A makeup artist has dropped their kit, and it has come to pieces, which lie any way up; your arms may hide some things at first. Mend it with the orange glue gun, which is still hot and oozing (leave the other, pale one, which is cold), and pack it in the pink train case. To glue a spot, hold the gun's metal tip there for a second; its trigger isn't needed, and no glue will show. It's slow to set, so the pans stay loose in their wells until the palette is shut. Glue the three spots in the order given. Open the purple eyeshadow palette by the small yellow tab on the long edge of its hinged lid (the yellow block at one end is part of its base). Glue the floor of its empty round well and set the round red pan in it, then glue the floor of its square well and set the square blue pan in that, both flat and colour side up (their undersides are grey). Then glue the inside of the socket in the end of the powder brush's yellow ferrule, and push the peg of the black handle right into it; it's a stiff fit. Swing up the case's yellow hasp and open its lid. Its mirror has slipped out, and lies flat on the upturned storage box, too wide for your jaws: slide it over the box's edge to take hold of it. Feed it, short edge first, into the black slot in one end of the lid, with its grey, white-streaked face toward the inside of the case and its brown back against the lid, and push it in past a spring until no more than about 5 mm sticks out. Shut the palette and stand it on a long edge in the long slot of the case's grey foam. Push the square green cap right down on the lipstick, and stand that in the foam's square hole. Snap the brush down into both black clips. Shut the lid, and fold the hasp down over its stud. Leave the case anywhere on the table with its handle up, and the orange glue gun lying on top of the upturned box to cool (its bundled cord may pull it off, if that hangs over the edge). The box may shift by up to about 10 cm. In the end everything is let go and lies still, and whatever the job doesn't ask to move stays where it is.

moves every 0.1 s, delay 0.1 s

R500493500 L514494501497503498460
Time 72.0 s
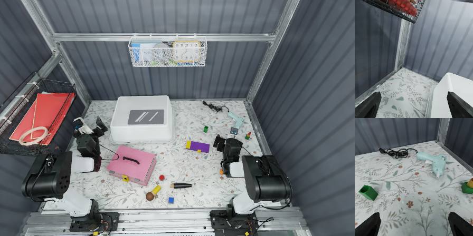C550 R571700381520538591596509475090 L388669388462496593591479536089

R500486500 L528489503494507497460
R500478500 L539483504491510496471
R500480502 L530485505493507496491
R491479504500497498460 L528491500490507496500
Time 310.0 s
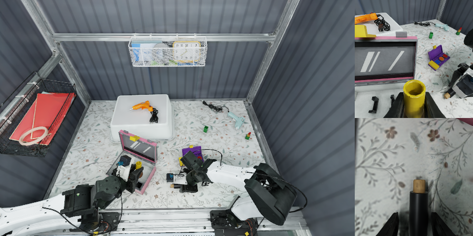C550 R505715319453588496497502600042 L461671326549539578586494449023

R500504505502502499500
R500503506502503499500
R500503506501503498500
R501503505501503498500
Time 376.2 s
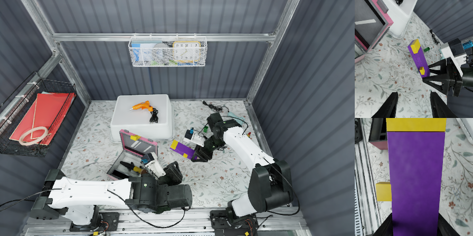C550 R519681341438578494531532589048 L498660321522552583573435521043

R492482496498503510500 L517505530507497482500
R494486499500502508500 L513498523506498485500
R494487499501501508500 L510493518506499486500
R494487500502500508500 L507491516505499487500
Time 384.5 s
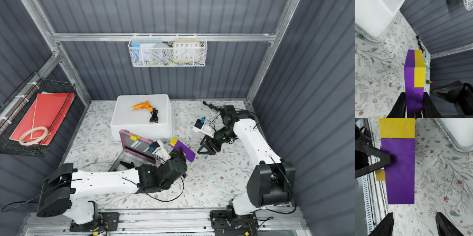C550 R528671349433575497534534587049 L503666344530539587560421515019

R528508530507501487489 L497484502501506512490
R534510537507501486492 L496482502501507514490
R528509528505501488500 L496484502501506511490
R530509527505500487500 L494485502501506511490
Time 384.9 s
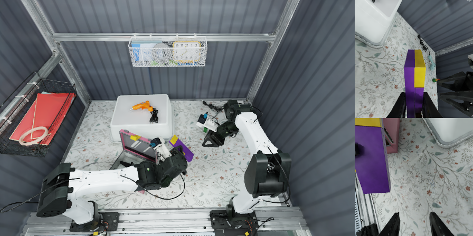C550 R535673358440580501538528588038 L503664345529542586570429511019

R532510527505500486500 L494485502501507513490
R538511533505501485500 L493483502501508514490
R532510524503501488500 L495483501501506510490
R533511523503500487500 L494483500500507511490
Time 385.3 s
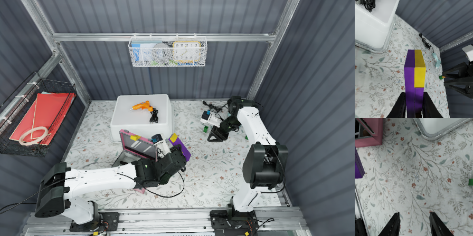C550 R543676366447585504541521589038 L501662346529545585579439505019

R536511523503500487500 L493484500500507512490
R542512528503500485500 L492483501500508514490
R535511521502501488500 L493484501501506511490
R536512518501500487500 L492484500501507511490
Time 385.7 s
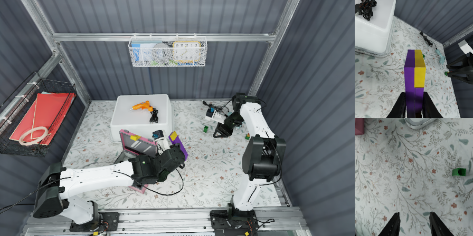C550 R552679374455589506543515589038 L500660346528548583586449500019

R538512518501500487500 L491484499501507512490
R544514523501500485500 L490483500500508514490
R537512517500500488500 L492483500500506510490
R538513514499500487500 L491483500500507510490
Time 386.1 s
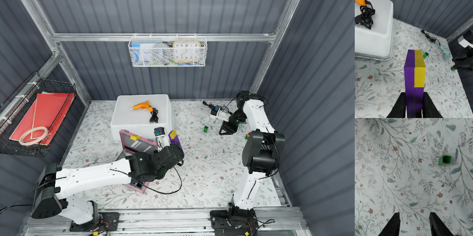C550 R562683380463592507544511589038 L498658346528551582591460494019

R540513514499500487500 L489485499500508512490
R547514517500500486500 L488484499500509514490
R539513512499500488500 L491484499501507510490
R540514510498500487500 L490484498501508510490
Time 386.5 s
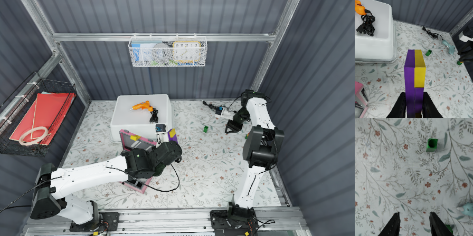C550 R572687385470595507545507589038 L496656346527554580595472487019

R542514510498499487500 L489484497500508511490
R548515513498499486500 L487483498500509513490
R541513507498500488500 L490483498500507509490
R541514504497500488500 L488484497500508510490
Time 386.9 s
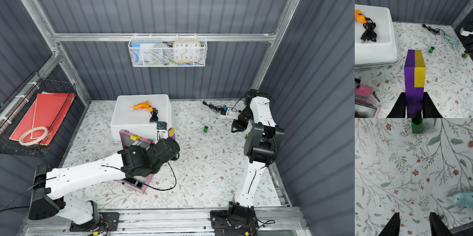C550 R582691389478597507545504589038 L494653346527557578596483480019

R542514504497499487500 L487485496500509511490
R549517508497499486500 L486484497500509513490
R542515504496500488500 L488484497500507509490
R543516501495500488500 L488484497500508510490
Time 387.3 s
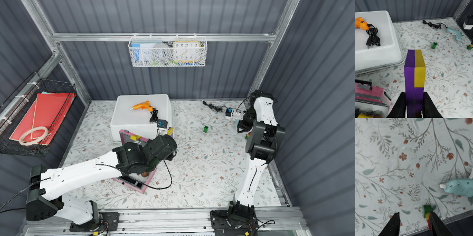C550 R593696391486599505545502589038 L491651346526560576596494472019

R544515500495499488500 L486485496500509511490
R549516501495499487500 L484484495500510513490
R541514498495500489500 L487485496500508509490
R528509495496500491500 L483483494499510512490
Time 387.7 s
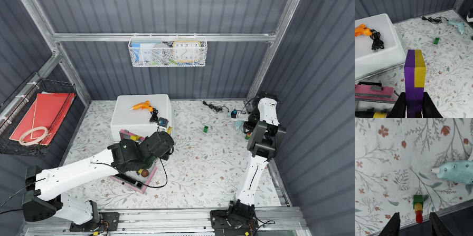C550 R604701392493600502545501589038 L488649345525563574593505464019

R515503495497499493500 L480483493499512515490
R510500497498500494500 L475481491499515518490
R509500497498500495500 L473480489499517520490
R508500498498500495500 L471481487498519521490
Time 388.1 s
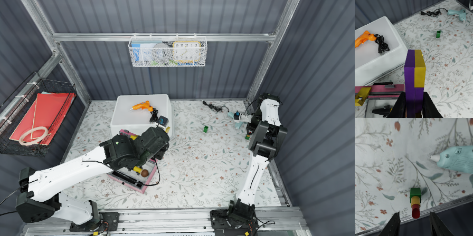C550 R607701391496600501545501589038 L483645344524567571586519453019

R507500498498500496500 L470483486498519521490
R505500499 L469486484497520522490
R503500500 L468487482497520522490
L468487481497521521490
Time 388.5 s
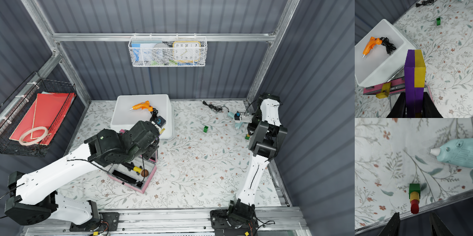C550 R609701391500600500545500589038 L475640341522572566571535438019

R500502499 L467488480496521521490
R499502499 L467493481495521521490
L468498482494521521490
L471510486493521521490
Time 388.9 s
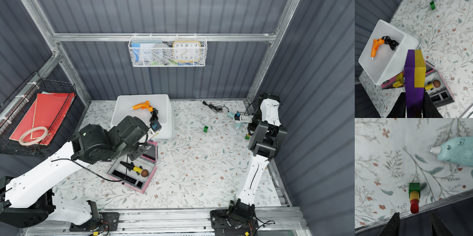C550 R609701391500600499545501589038 L467637337520577560549545426019

L473519489491521521490
L477530493490520521490
L479541495488520521490
L481547495486519520490
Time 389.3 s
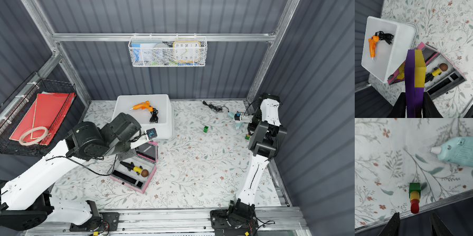C550 R609701391500600499545501589038 L459644337513584552526548416019

L482547495485519518490
L488533495489515511490
L489532495488515509490
L488534495488516508490
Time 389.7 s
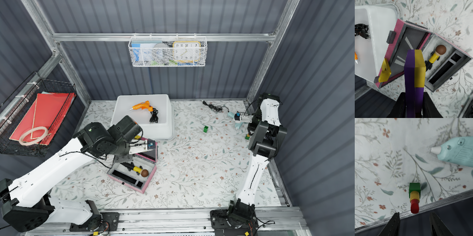C550 R609701391500600499545501589038 L454656337505591540505540408019

L489530494489513507490
L487533491487515507490
L487534489486516506490
L487531489487513505490
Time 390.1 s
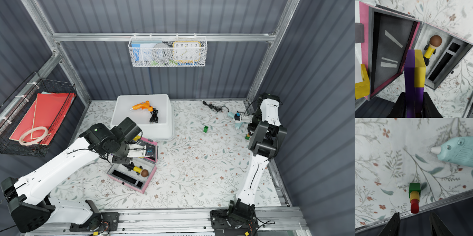C550 R609701391500600499545501589038 L449667337501595530491530405019

L485533485486514504490
L485533484485516503490
L486530484485514502490
L485531480484515501490
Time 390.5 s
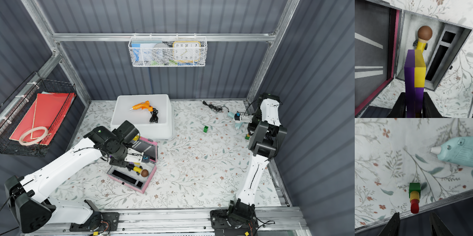C550 R609701391500600499545501589038 L443677336498598519478518404019

L487530478484515500490
L486531476484514500490
L490527479486511499490
L495523482489509497490
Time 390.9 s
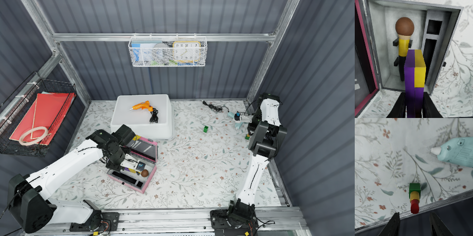C550 R608701391499600499545501589038 L438687332497600509465507406019

L498520485491506497490
L499517485492504497490
L499514486493503498490
L499512486493502498490
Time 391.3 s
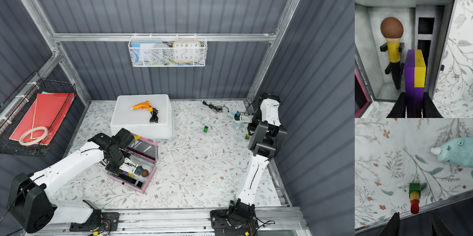C550 R608701391499600499545501589038 L438692331498600506460505408019

L499509486493501498490
L499509487493500498490
L499509487493499499490
L499511486493499499490
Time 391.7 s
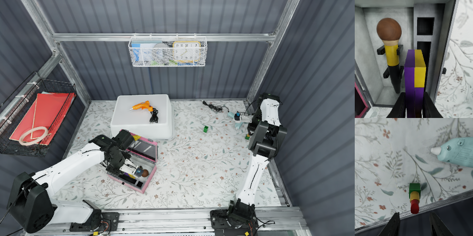C550 R608701391499600499545501589038 L438694332499600506459506409019

L499510486492499499490
L499508485492499499490
L499506486492499499490
L498505485492499500490
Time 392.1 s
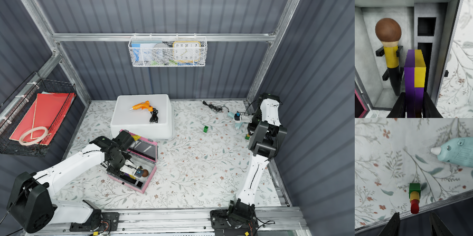C550 R608701391499600499545501589038 L438695332500600507459506409019

L498505485492499500490
L498505485492499500490
L497505485492499500490
L497503488493499501490
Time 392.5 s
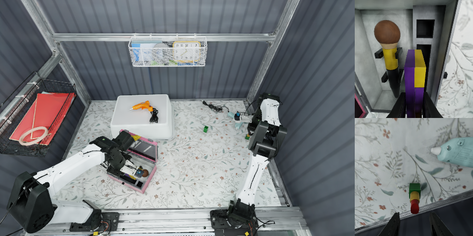C550 R608701391499600499545501589038 L438696330501600504459504409019

L497502491495499501490
L499500495
L499499498
hold
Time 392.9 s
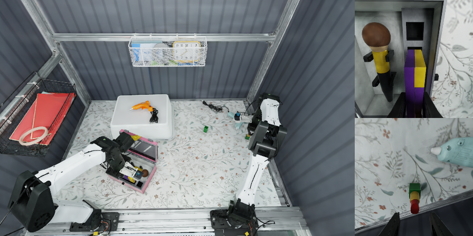C550 R608701391499600499545501589038 L437697328500600499459499409019

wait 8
L500502502
L499505503502500499490
L499507503
L499507502
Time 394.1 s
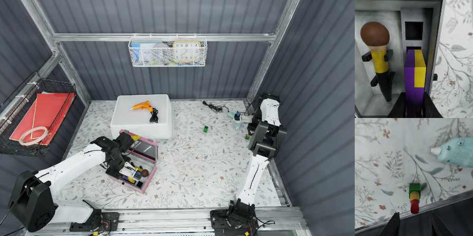C550 R608701391499600499545501589038 L437697328500600499460499408019

L500506502
L501504503
L501504503
L501503502
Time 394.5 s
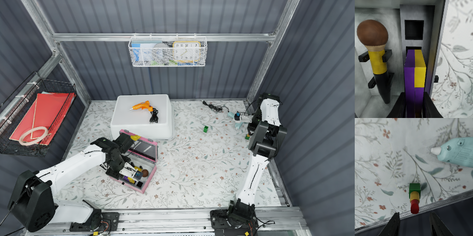C550 R608701391499600499545501589038 L437698328500600499460499408019

L501503502
L500503501
L500503501
L500502501
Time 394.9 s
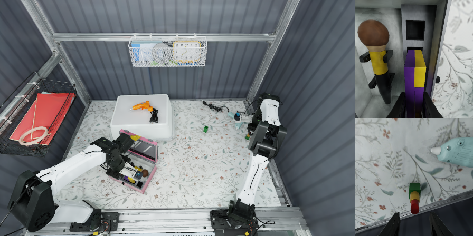C550 R608701391499600499545501589038 L437699328500600500460500408019

hold
hold
hold
hold
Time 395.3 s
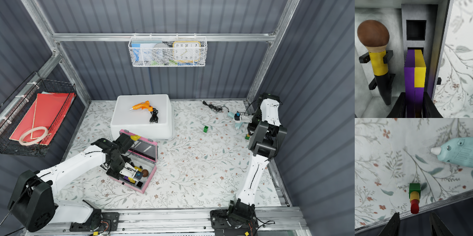C550 R608701391499600499545501589038 L437699328500600500460501408019

hold
hold
hold
hold
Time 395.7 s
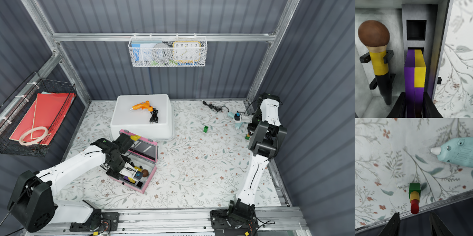C550 R608701391499600499545501589038 L437699328501600501460501409019

hold
L500501500
L500502500
L500502500
L500502500
hold
L500502501
L501502501
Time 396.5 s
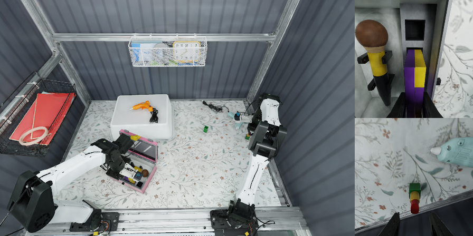C550 R608701391499600499545501589038 L437700328500600500460501409019

L501502501
hold
hold
L501502501
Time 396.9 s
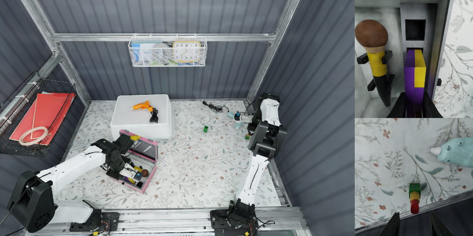C550 R608701391499600499545501589038 L437700328501600501460501409019

L501502501
L500502500
L500502500
L500502500
L500502500
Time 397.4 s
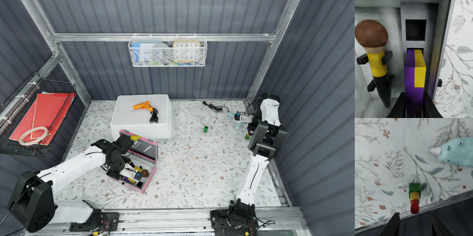C550 R608701391499600499545501589038 L437700328501600501460501409019

L500503500
L500504500
L500505500
L500505501
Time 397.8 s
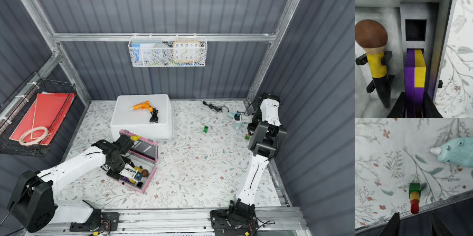C550 R608701391499600499545501589038 L437701328501600501460501409019

L500504501
L500502501
L500502500
L500501500
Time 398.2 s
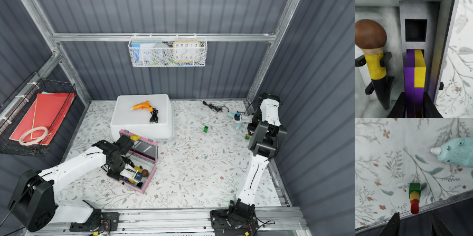C550 R608701391499600499545501589038 L437702328501600501460501409019

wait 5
L500503500
L500506500
L500508500
L500508501
L500507501
L500506501
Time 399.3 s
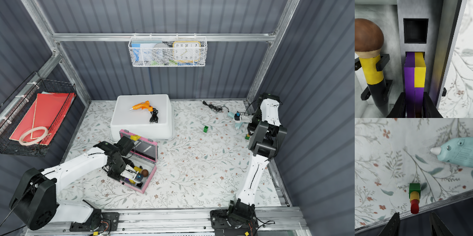C550 R608701391499600499545501589038 L437705328500600500460501409019

L500505500
L500503500
hold
hold
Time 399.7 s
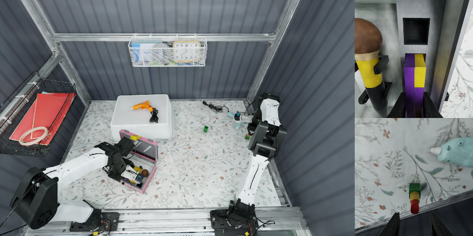C550 R608701391499600499545501589038 L437706328500600501460501409019

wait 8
L500501500500500500514
L500502500500500500507
hold
L500498500
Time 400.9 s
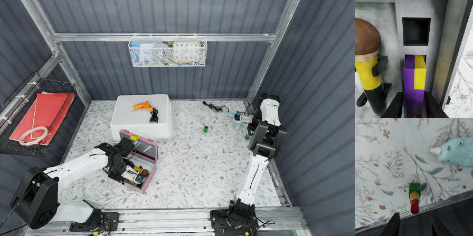C550 R608701391499600499545501589038 L437707328501600501460501409026

L500497500
L500497499
L500497499
L500490499
L500482500
L500474501
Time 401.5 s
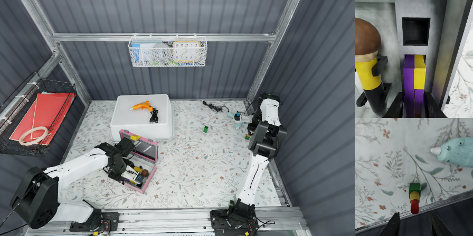C550 R608701391499600499545501589038 L437705328500600500460501409026

L500468500
L499463497500500500505
L498459496500500500505
L497470495
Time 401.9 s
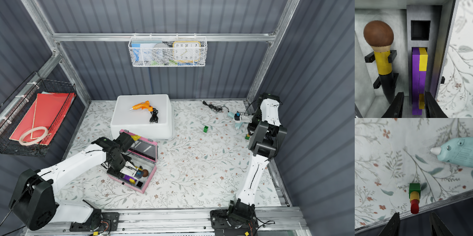C550 R608701391499600499545501589038 L438696330501600502460502409030

L497483493
L496493492
L497496495
L499496497
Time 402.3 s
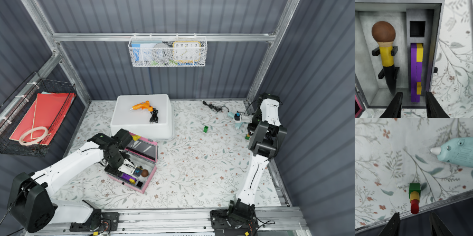C550 R608701391499600499545501589038 L437692329500600500459500409030

L500496499
L500496499
L500496500
L501497501
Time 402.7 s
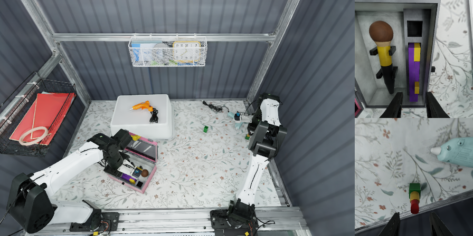C550 R608701391499600499545501589038 L437692328500600500459500409030

L501498501
hold
hold
hold
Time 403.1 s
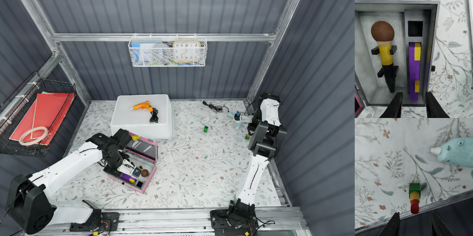C550 R608701391499600499545501589038 L437691328500600500459501409030

R501511500501502500500
R501520499501504499500
R500520498500504499500
R501516501502503498500
R503510505504503498500
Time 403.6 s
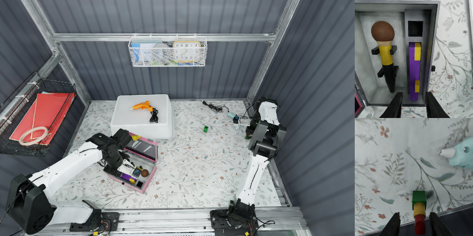C550 R608709390499600498547503588038 L437691328500600500460501409030

R503512502503502498500
R502509502502502498500
R502505502
R502503501
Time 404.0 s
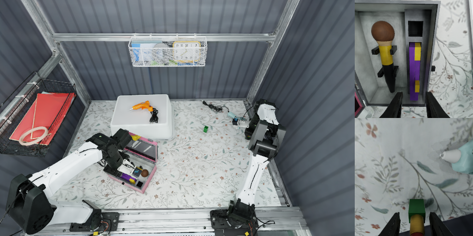C550 R608712391499600499547501588038 L437691328500600500460501408030

R502506499
R501507497
R501506498
R501506498
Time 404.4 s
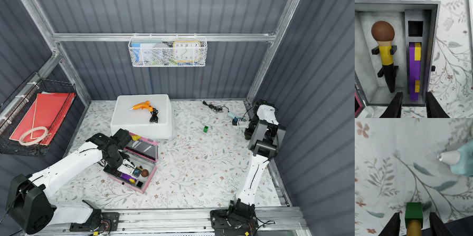C550 R608714391500600500547500588038 L437691328500600500460501408030

R501505498
R501505497
R500504496
R500504496
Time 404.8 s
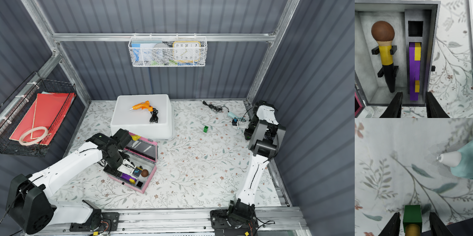C550 R609715391500600501547499588038 L437691328500600500460501408030

R500503496
R500502497
R500502496
R501501497
